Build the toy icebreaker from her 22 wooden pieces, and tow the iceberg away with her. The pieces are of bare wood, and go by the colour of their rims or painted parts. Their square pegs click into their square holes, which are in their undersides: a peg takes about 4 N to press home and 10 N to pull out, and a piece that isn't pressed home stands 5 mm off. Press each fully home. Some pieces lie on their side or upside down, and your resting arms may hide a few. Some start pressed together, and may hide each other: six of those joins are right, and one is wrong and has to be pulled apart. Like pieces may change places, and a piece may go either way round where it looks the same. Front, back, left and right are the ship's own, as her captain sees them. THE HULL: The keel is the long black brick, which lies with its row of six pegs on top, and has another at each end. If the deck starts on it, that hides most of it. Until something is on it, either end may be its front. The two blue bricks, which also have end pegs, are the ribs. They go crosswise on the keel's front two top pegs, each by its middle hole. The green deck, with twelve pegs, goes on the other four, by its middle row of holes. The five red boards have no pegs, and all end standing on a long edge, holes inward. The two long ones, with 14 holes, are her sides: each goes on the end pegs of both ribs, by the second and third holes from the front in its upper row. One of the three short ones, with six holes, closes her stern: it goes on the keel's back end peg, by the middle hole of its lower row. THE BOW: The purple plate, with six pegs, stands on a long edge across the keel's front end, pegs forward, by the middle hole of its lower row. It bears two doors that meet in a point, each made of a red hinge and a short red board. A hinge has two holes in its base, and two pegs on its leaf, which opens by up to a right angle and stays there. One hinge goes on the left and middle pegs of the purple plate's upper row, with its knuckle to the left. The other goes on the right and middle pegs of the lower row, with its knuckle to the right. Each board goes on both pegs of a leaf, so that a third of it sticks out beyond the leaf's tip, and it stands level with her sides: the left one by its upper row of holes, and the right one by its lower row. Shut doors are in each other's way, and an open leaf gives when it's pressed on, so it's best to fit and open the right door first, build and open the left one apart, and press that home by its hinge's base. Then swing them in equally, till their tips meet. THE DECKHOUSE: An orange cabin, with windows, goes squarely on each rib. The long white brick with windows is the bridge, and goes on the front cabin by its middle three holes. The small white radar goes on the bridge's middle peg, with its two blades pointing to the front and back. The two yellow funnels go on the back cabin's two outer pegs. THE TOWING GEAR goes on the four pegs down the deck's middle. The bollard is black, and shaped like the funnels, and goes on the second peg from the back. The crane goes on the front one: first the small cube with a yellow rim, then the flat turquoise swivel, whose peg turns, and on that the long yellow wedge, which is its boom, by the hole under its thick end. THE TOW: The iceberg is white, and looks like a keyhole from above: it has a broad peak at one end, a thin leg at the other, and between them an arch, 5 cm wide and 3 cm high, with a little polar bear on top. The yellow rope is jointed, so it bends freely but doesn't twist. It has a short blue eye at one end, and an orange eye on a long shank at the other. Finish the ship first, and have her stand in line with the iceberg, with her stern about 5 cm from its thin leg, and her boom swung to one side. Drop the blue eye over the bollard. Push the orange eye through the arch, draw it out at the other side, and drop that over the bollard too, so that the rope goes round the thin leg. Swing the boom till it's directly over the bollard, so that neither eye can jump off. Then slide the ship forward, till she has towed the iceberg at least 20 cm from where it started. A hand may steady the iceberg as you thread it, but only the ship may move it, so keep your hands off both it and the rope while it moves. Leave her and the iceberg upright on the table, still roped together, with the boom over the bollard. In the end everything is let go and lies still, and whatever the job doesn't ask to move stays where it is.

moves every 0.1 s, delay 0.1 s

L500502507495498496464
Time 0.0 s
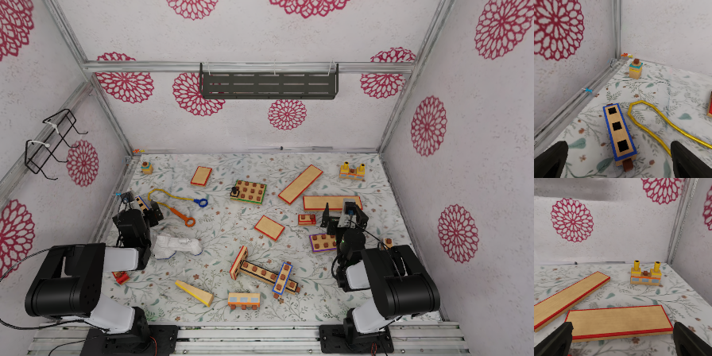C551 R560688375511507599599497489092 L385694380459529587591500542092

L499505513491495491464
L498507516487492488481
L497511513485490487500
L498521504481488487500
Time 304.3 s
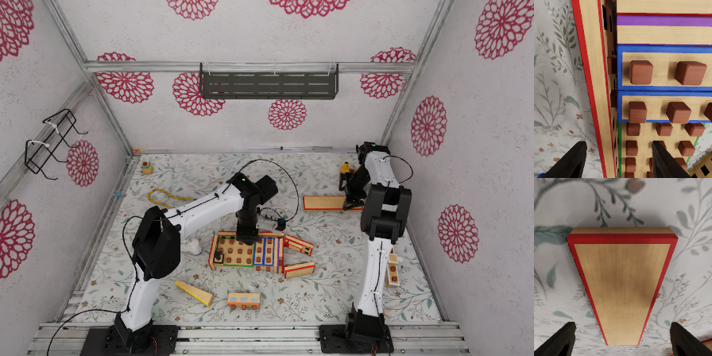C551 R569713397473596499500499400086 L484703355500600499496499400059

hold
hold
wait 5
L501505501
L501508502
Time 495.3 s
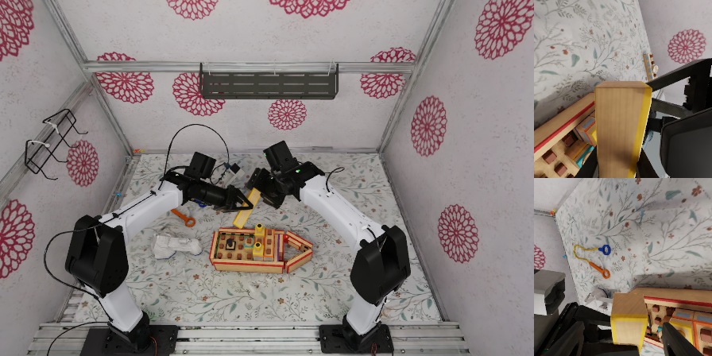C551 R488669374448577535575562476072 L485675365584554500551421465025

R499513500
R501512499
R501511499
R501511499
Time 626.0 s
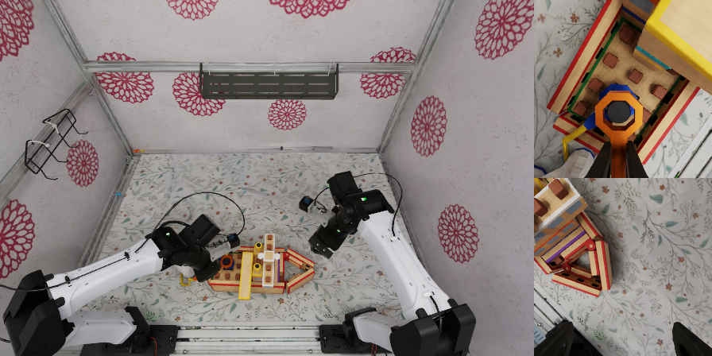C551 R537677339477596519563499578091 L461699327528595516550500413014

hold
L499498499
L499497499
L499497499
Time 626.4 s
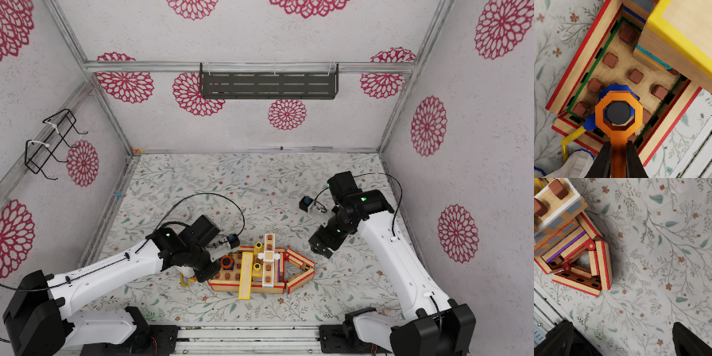C551 R537677339477596519563499578091 L461700327528595516550500413014

L499498499
hold
hold
hold
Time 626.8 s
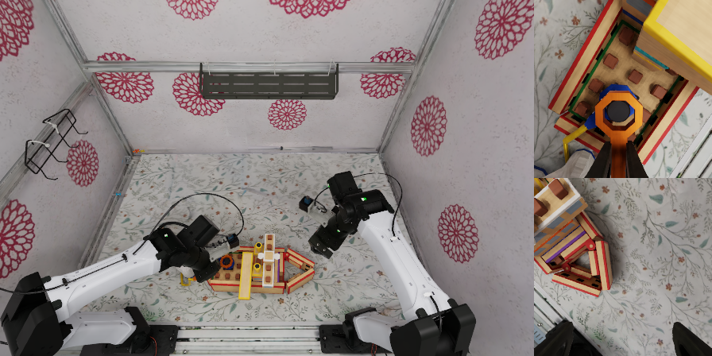C551 R537677339477596519563499578091 L461699327529594517549500413014

hold
L500503500499500502490
L502506500498500504490
L503507500498500505490
L502508501497500506490
L502506501497499506490
L502503502498499505490
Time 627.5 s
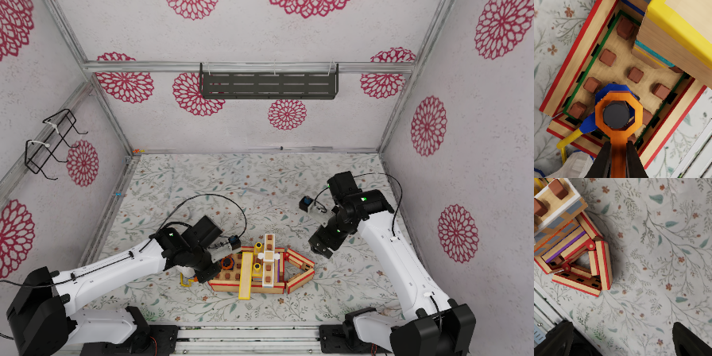C551 R537677339477596519563499578091 L461702327525596514549500413014

L502501502499499504490
L502499502
L503499502
L503499502
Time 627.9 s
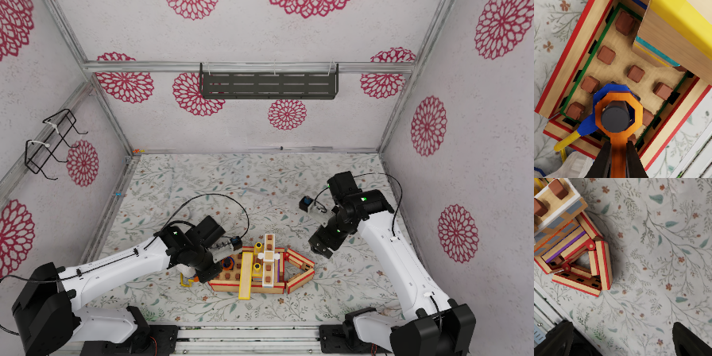C551 R537677339477596519563499578091 L461703327523597513549500413014

L502499502
L502499502
L502500502
L502500502
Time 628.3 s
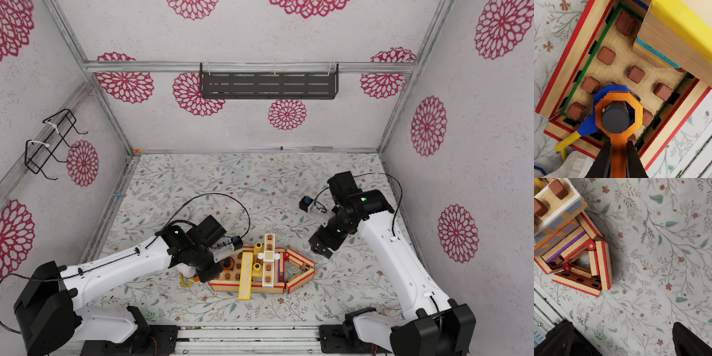C551 R537677339477596519563499578091 L461702327522597512549500413014

hold
hold
hold
hold
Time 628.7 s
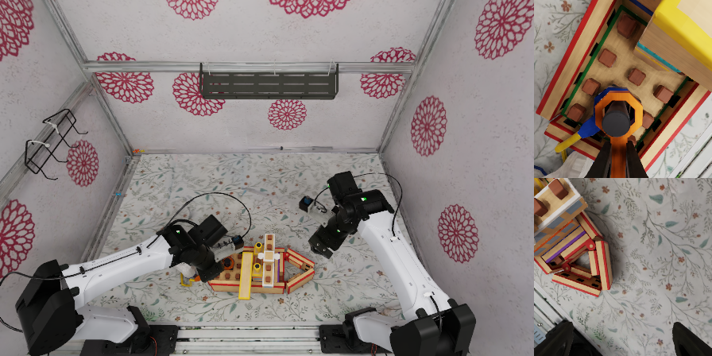C551 R537677339477596519563499578091 L461702327521597513550500413014

L500500500500500500514
L500500500500500500513
L500500500500500500511
hold
hold
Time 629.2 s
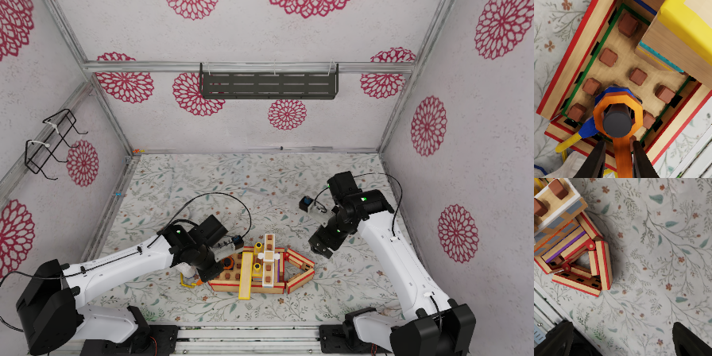C551 R537677339477596519563499578091 L461703328521597513550501413025

hold
L498489499
L495480498
L493471496
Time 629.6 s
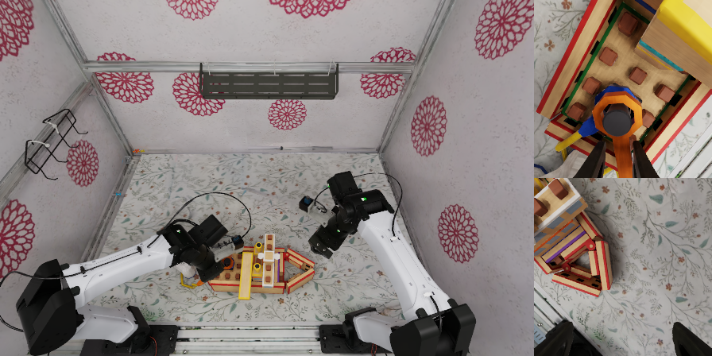C551 R537677339477596519563499578091 L461702327520597512550501413025

L491467494
L502472484
L514478476498500502500
L523484470496500503500
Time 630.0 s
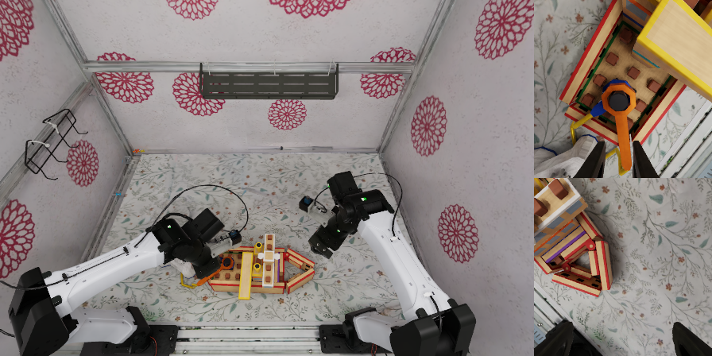C551 R537677339477596519563499578091 L463692325522597514549501413025

L516490479496498502500
L513493480497496503500
L513492476497495503500
L520487470498496503500
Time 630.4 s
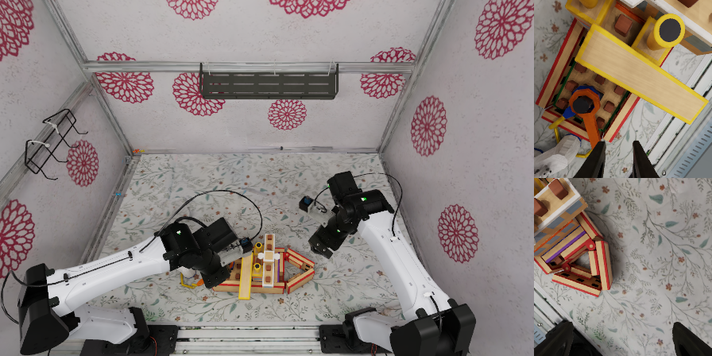C551 R537677339477596519563499578091 L470688317521597511547500412025

L526489470498496502475
L526494474499494503475
L524498479499494503491
L516500487500494503500
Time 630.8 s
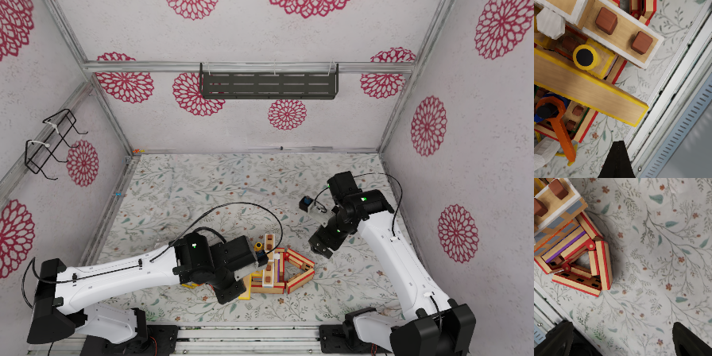C551 R537677339477596519563499578091 L481685306520598509547498412000

L513503495500494502500
L513506500500495501500
L514508502501497501500
L515507503
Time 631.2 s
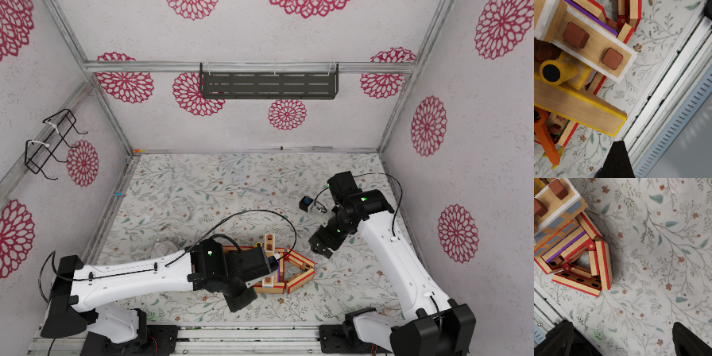C551 R537677339477596519563499578091 L485687304517598508550499414000

L515505502
L514503503
L513503503
L512503503
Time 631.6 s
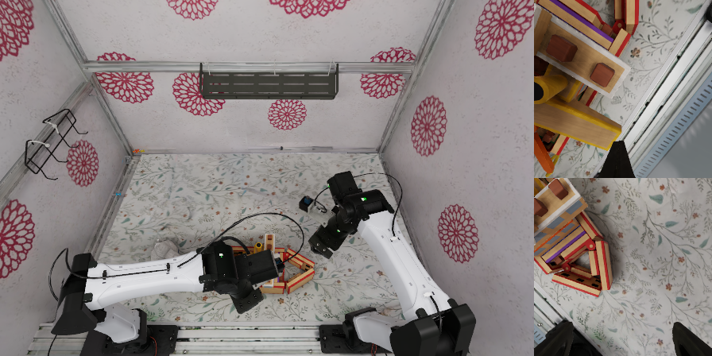C551 R537677339477596519563499578091 L488688304516598509550499414000

L513503503
L511502503
L509501503
L506500502
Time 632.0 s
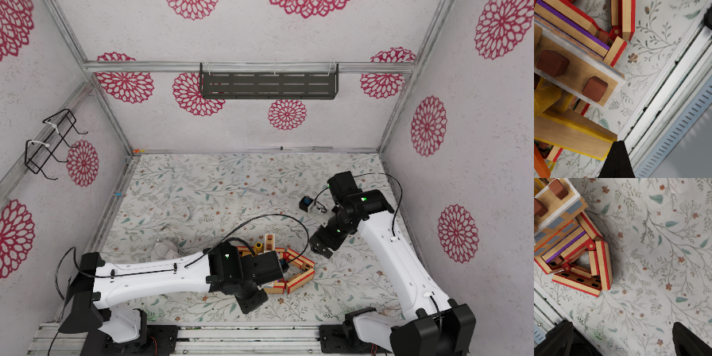C551 R537677339477596519563499578091 L491689304516598509551499414000

L504500502
L504500502
L504500503
L503500502
L502500502
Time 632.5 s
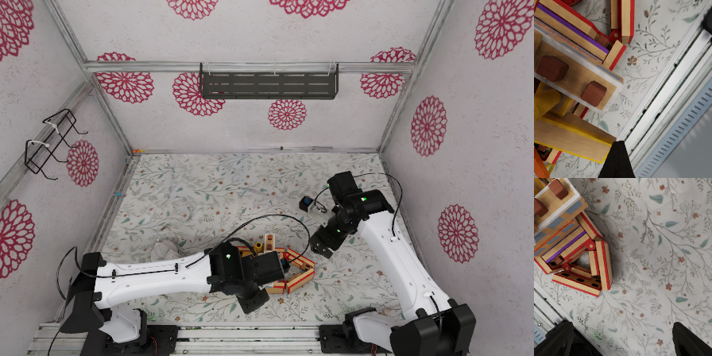C551 R537677339477596519563499578091 L491689304517598510551500414000

hold
hold
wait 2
L497512501
L495525502499499500500
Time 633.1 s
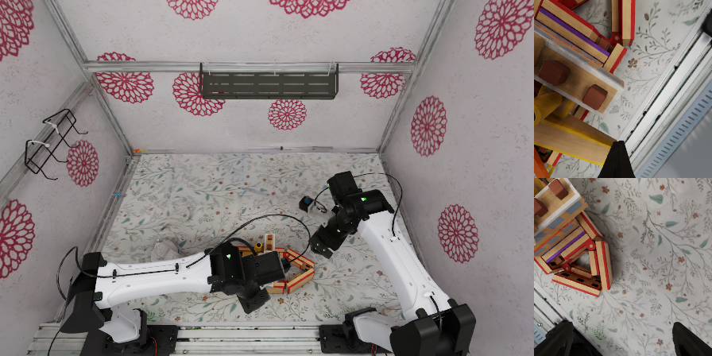C551 R537677339477596519563499578091 L492689305518598510551500414000

L481528501
L469523499
L461508502
L458497507500500496500
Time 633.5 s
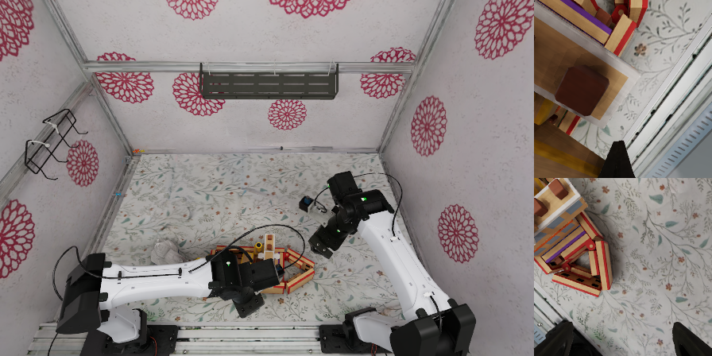C551 R537677339477596519563499578091 L486698304514599509551501414000

L464496507500501497500
L464500510
L462503513499503501500
L465504512498502501500
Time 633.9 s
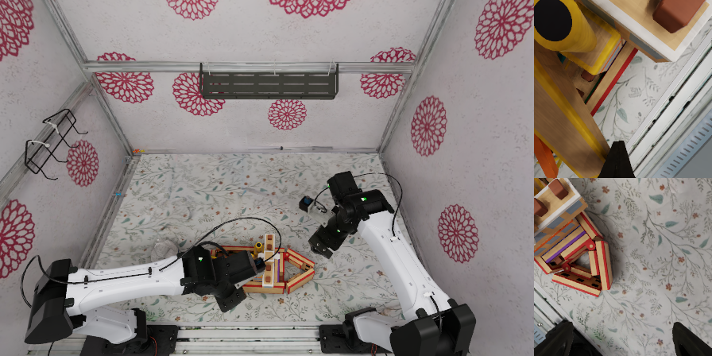C551 R537677339477596519563499578091 L474696309518598512554500416000

L466503515498503501500
L469503516498504501500
L470505516497505502500
L474504513497505502500
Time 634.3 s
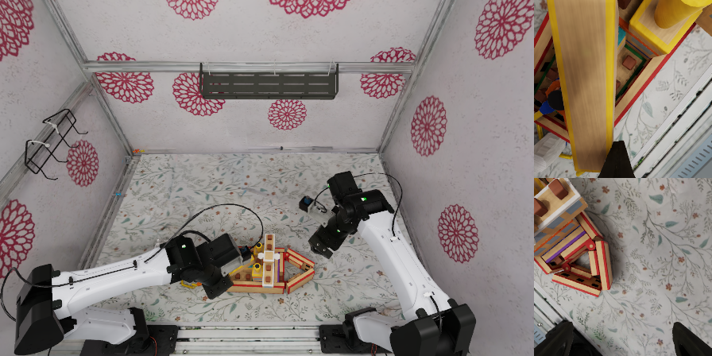C551 R537677339477596519563499578091 L466696316518597513556501417000

L480504509497506501500
L483504506497505501500
L486504504497505501500
L488504502497504500500
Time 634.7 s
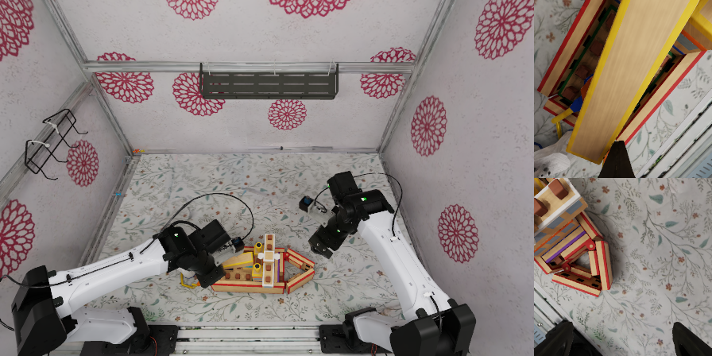C551 R537677339477596519563499578091 L461696323517598514554502416000

L489504500496504500500
L490504500496503500500
L492504500496503500500
L493504501496503500500
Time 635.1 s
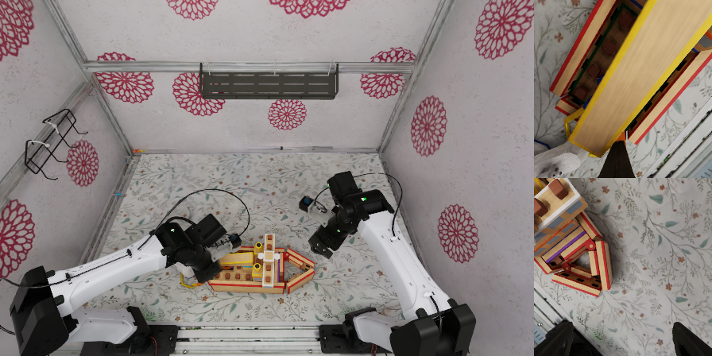C551 R537677339477596519563499578091 L459696325517598513553502416000

L495504500496503500500
L497503498497503500500
L499501496497502499500
L499500495497502499500
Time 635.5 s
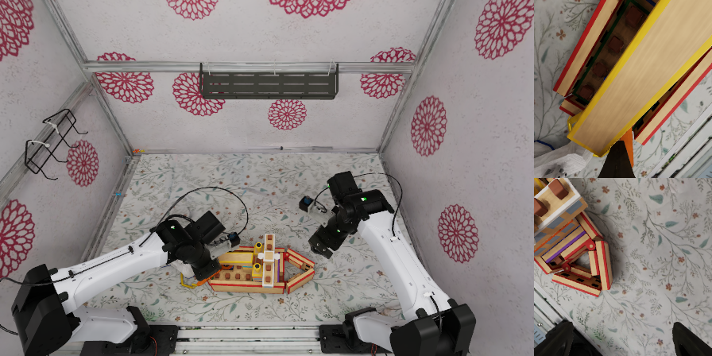C551 R537677339477596519563499578091 L458697326516598512553502415000

L499500495497502499500
L499500495497502499500
L499500496
L498500497
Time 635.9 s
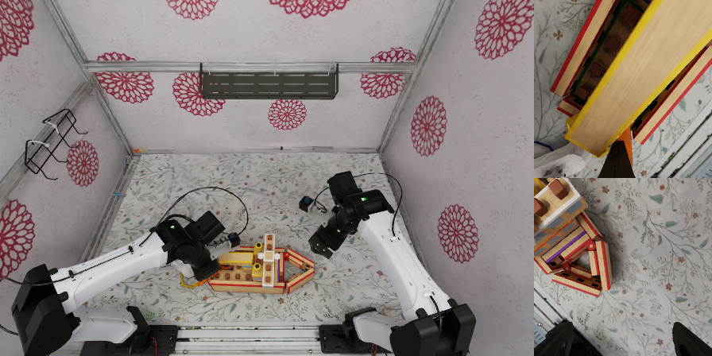C551 R537677339477596519563499578091 L458697326517598510552500414000

L499500498
hold
hold
hold
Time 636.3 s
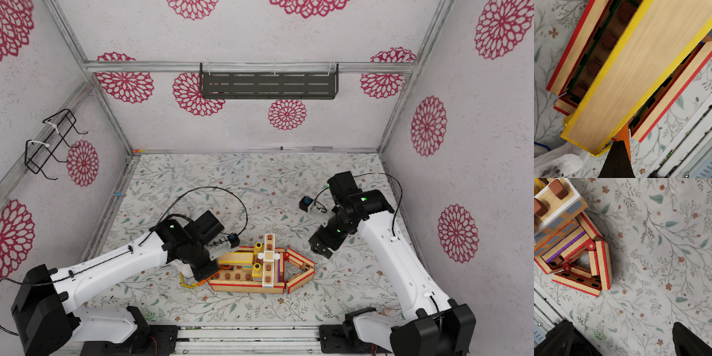C551 R537677339477596519563499578091 L458697325517598509551499414000

hold
R487494500498493497500 L500492498
R473488500496486494500 L500485496
R474490501496487495500 L501485496
R473498498495486493500 L501481495
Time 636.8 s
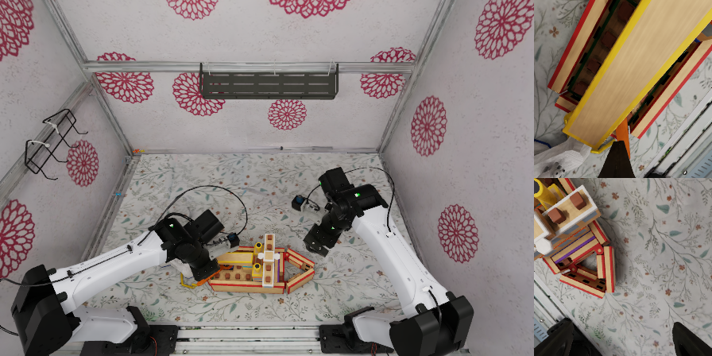C551 R531673340477596517555498584091 L458695325517598509551499414000

R473505493493485490500 L499479493
R478504494494488491500 L499483494
R477506494495488491500 L489482503501494498500
R480508492495488490500 L479481512502488497500
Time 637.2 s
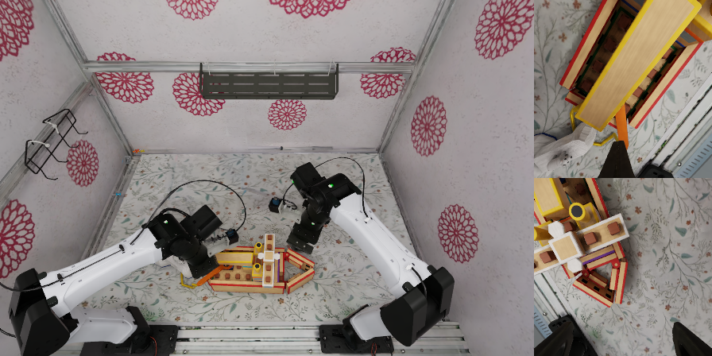C551 R521672339481598510540498592091 L458690325518598509551499414000

R478508492496488491500 L476480516503486496500
R472511489496486490500 L473480519504483495500
R471514487496485489500 L471483518505483495500
R475512489497487490500 L475487514504485496500
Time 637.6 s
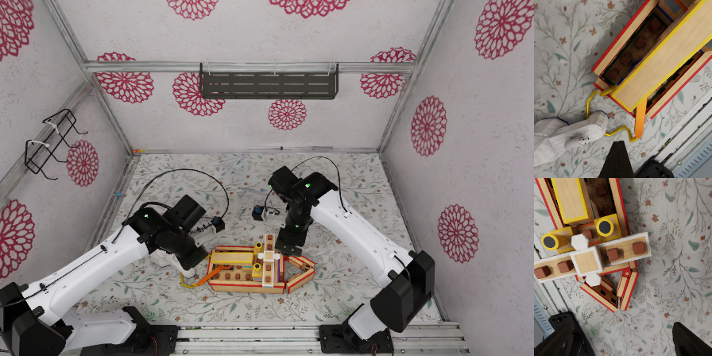C551 R510674336488599505523498597091 L448683331520597517566499425000

R476517488497487490500 L475489512504486496500
R478521486498487489500 L475492510504485495500
R478521485498487490500 L474493510504485496500
R486516491499491492500 L472496508505484496500
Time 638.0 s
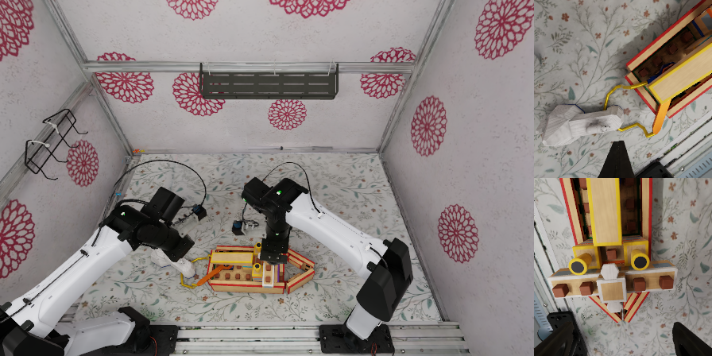C551 R502678331495600502510498600091 L441680335521595524576500435000

R496509499500497495500 L473500506504485496500
R501504503500500497500 L474502506503485496500
R502503503 L485502506503490497500
R502504503 L489504505503492497500
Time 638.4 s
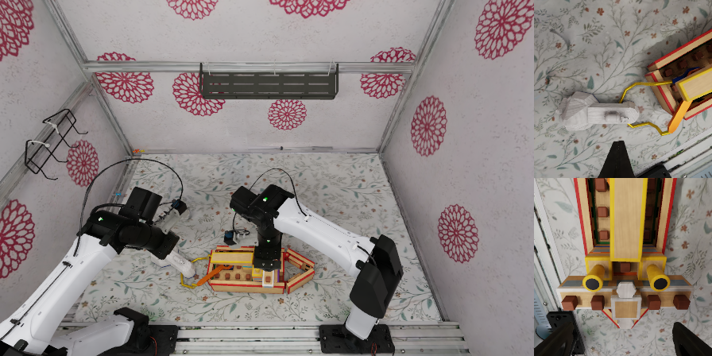C551 R499680329498600501504499600091 L430678337519593532586500449000

R502504502 L491506505503493497500
R502504502 L489506505504492497500
R502503501 L491504506504493498500
R502502500 L493503506504494498500
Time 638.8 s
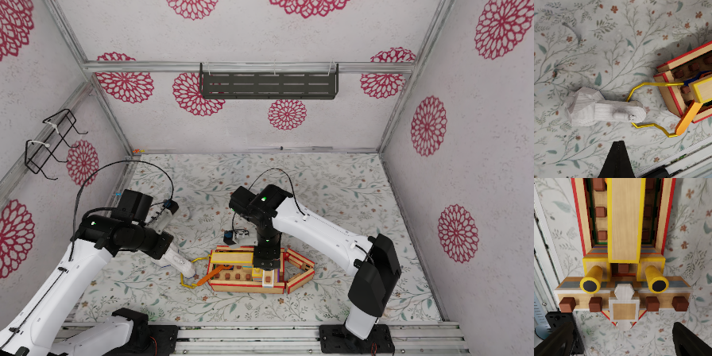C551 R499681330499600501504499600091 L426679337518592535589499455000

R502500499 L493504507504494498500
L492504506504493498500
L492504506504494498500
L495503506503495498500
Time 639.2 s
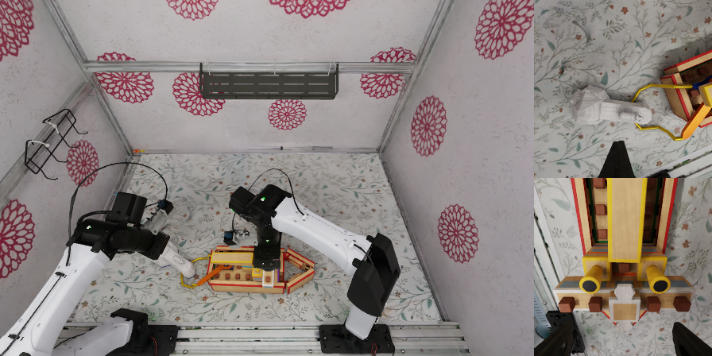C551 R499681329500600501504499600091 L423679338517591538591500459000

L498503505502497498500
L501503505502498499500
L501503504
L501503504
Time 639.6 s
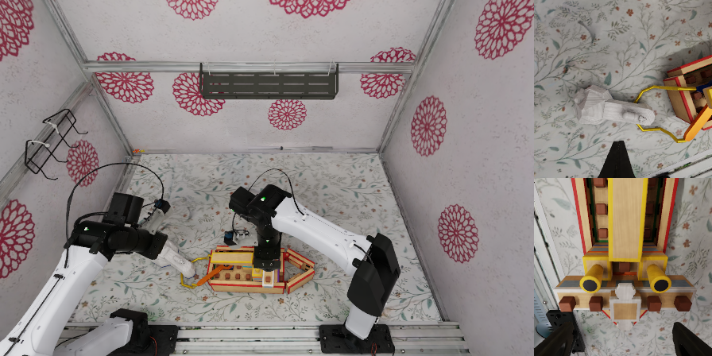C551 R499681329500600501504499600091 L423679338517591539592499461000

L501503504
L501502503
L501500503
hold
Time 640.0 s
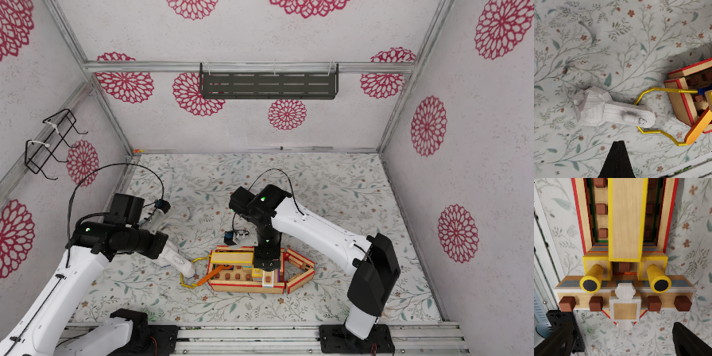C551 R499681329500600501504499600091 L423680339517590539593499462000

hold
hold
hold
hold
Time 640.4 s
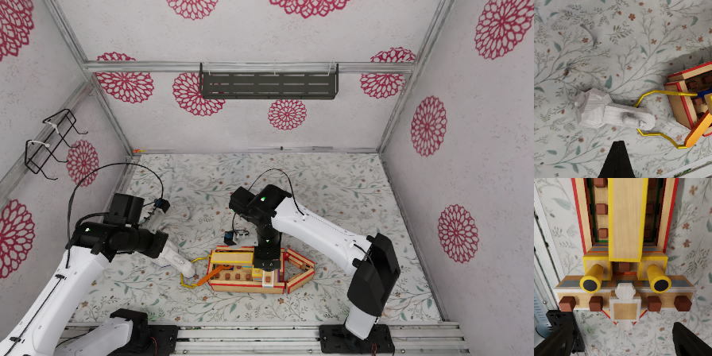C551 R499681329500600501504499600091 L423680339517590541593499463000

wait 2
R501506502
R501511502
R502515503
R502516503
R501511504
R500509503
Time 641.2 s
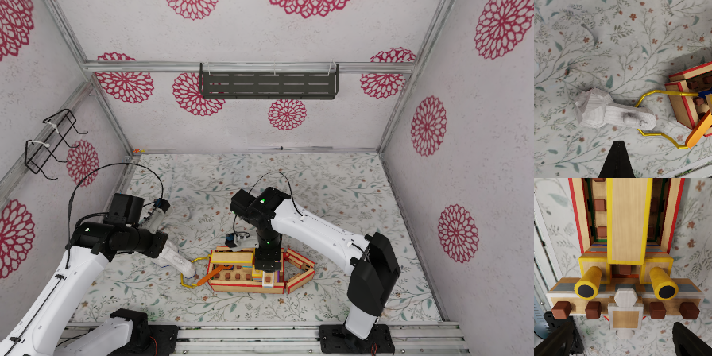C551 R500684329501600500504500600091 L423680339517590541593499463000

R500511502
R501513501
R500512502
R500509502
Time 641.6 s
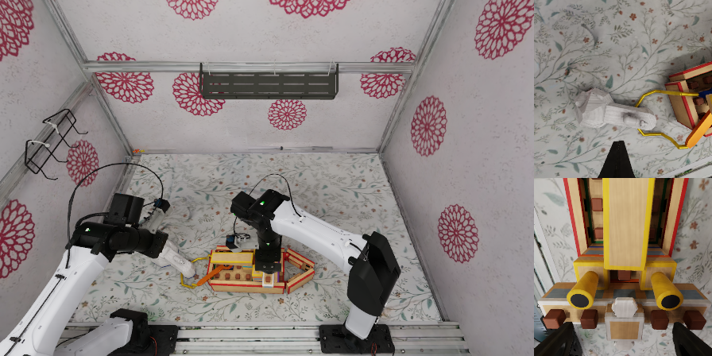C551 R500687330501600500503500600091 L423680339517590541593499463000

R500506502
R500504502
R501503501
R501503501
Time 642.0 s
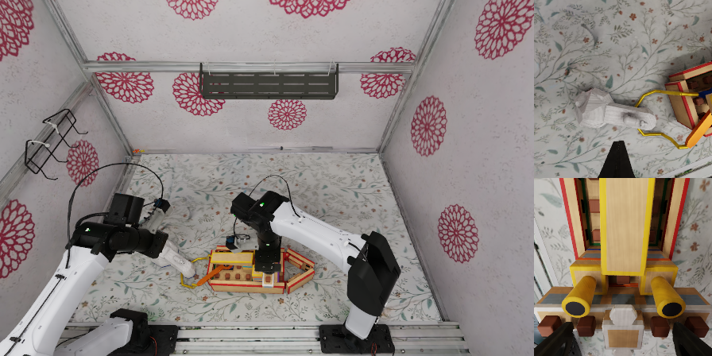C551 R499688330501600500503500600091 L423680339517590541593499463000

R501502501
hold
hold
hold
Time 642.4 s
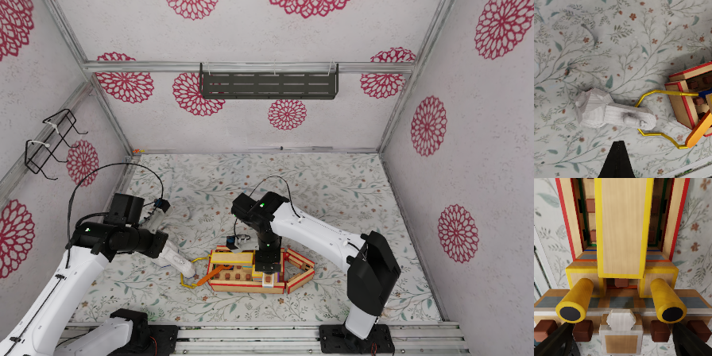C551 R500689330501600500504500600091 L423680339517590541593499463000

hold
hold
R501499499501501500460
R501500499501501500460
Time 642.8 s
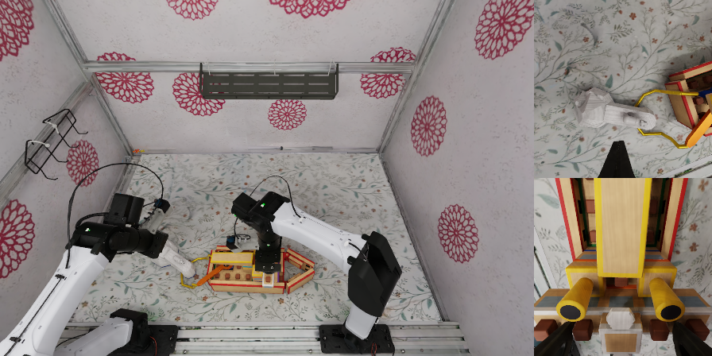C551 R500689330500600500504500600077 L423680339517590540593499463000

R500500500501501499460
R500500500500500499460
R500500500500500499460
hold
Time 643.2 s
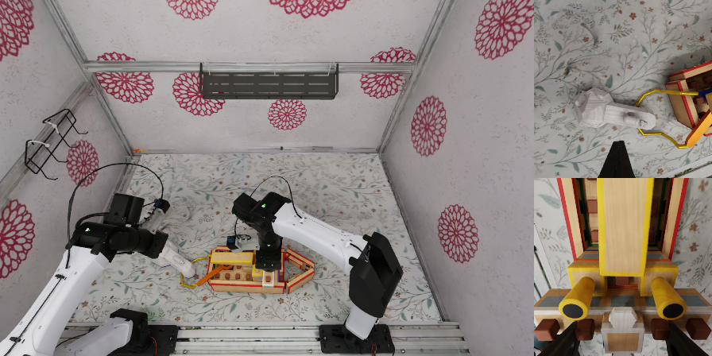C551 R500689330500600501504499600077 L423680339517590540593499463000

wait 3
R501496501
R501492501
R508493500500501498490
R514493499
R525493498500501497490
R537494498500501496490
R545494498500501495490
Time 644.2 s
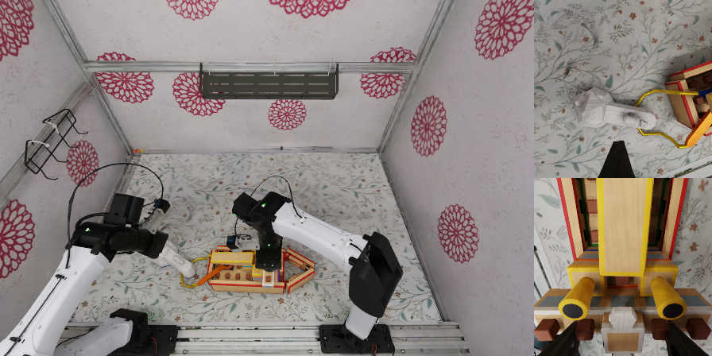C551 R500689330499600501504499600077 L423680339517590540593499463000

R548494497500500495490
R500500500500500500490
R500500500
R492499501
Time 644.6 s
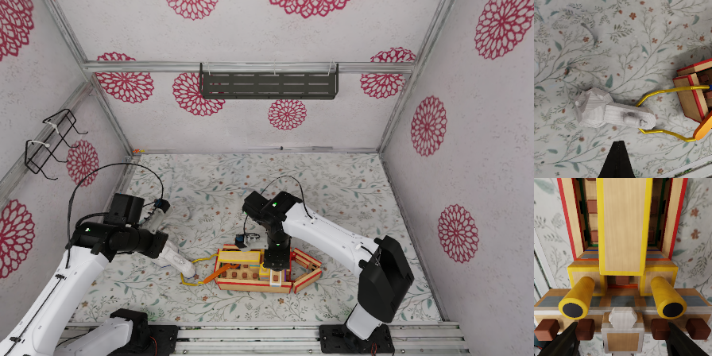C551 R505689331501600500506499600077 L423680339517590540593499463000

R492499502
R491500501
R491500501
R492500501
R492499501
R492500501
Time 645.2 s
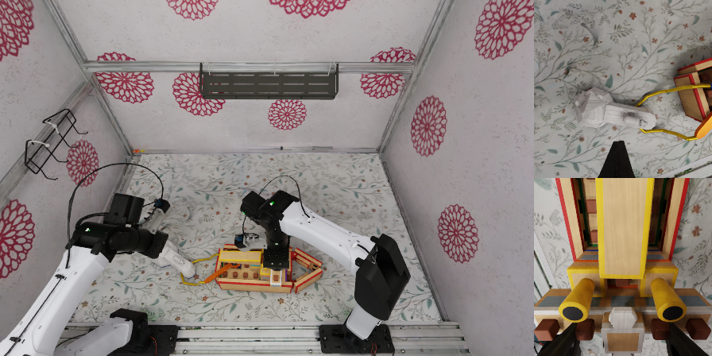C551 R505689331502600500506500600077 L423680339517590540593499463000

R492500501
R493500502
R493500501
R494500501
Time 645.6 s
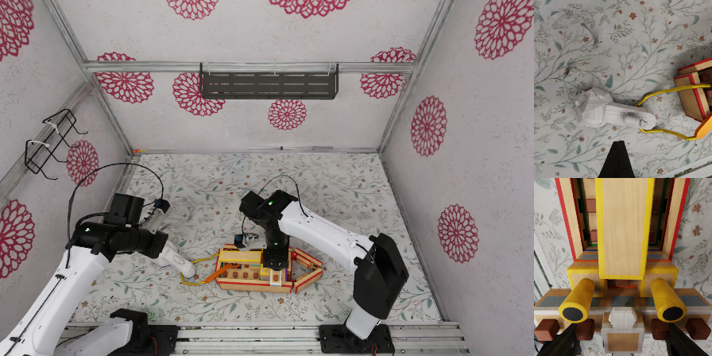C551 R505689331503600500506500600077 L423680339517590540593499463000

R494500501
R493496500
R493493499501500502490
R492491499
R494490499501501500490
R497492499
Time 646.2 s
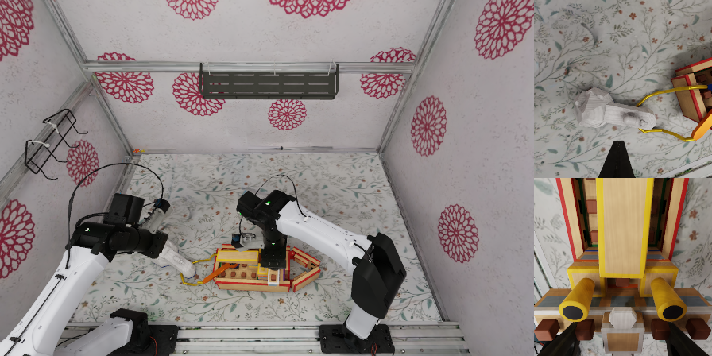C551 R503688331502600501505499600077 L423680339517590540593499463000

R500492498
R505493499
R508493500
R512493500
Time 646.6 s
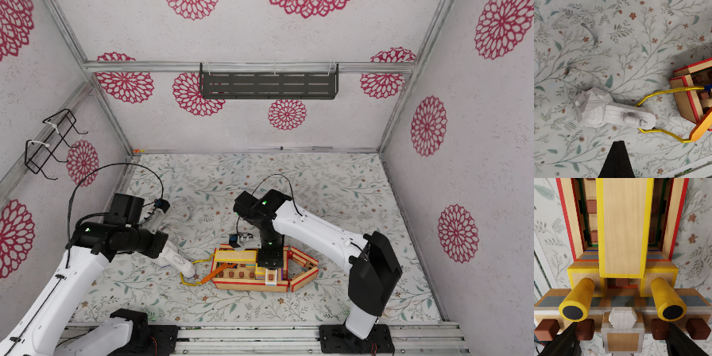C551 R502688331503600501505499600077 L423680339517590540593499463000

R516493500
R523494499
R529494498
R536493498
R543491498
R550491497501500497490
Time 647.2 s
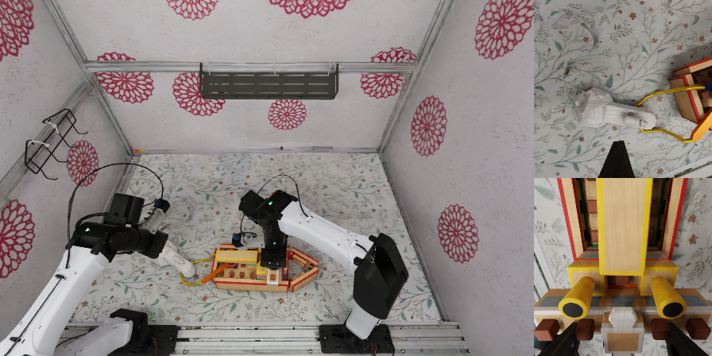C551 R504689331498600500505500600077 L423680339517590540593499463000

R555492496501501495490
R556492495501500494490
R554492493500500494490
R554493493500499494490
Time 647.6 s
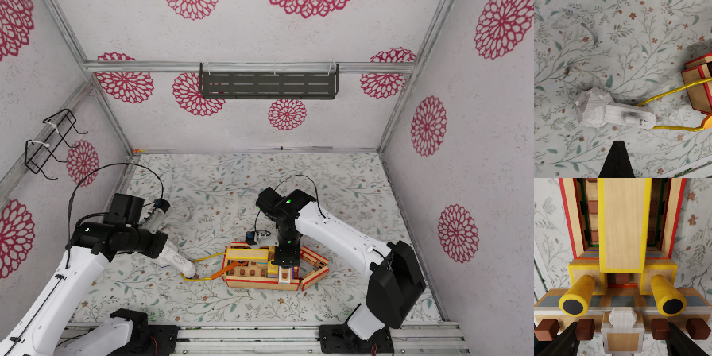C551 R514689333497600501506499600077 L423680339517590540593499463000

R554493492500499494490
R554493490500499494490
R554493489500499494490
R553493488499499494490
